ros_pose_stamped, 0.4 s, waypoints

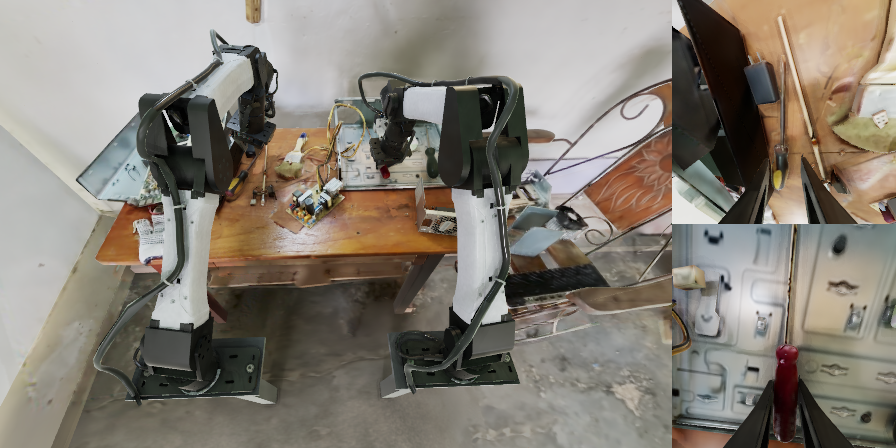R 511 -162 21, 28 5 -96, 17 -98 0, 23. L 515 198 77, 17 23 -96, -26 -93 -27, 29. Camera -81 5 560, 58 -4 -81, -4 -100 2
right_pose: {position: {x: 0.5111, y: -0.1617, z: 0.0209}, orientation: {x: -0.986, y: -0.086, z: -0.145, w: 0.014}}
right_gripper: {position: 0.0229}
left_pose: {position: {x: 0.5155, y: 0.1979, z: 0.0767}, orientation: {x: -0.980, y: 0.140, z: -0.070, w: 0.126}}
left_gripper: {position: 0.0294}

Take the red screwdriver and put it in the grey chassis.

right_pose: {position: {x: 0.5111, y: -0.1618, z: 0.0239}, orientation: {x: -0.985, y: -0.086, z: -0.146, w: 0.018}}
right_gripper: {position: 0.0374}
left_pose: {position: {x: 0.5224, y: 0.2037, z: 0.0575}, orientation: {x: -0.980, y: 0.138, z: -0.077, w: 0.124}}
left_gripper: {position: 0.0304}
